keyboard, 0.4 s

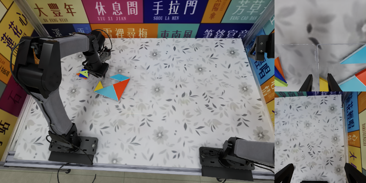R 382 410 334, 3 88 47, 100 1 -9, 92. L -216 700 453, 0 100 0, 92 -1 -39, 29. Camera 726, -4 89 46, 100 4 0

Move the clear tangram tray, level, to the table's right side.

L> f2 w1 x1
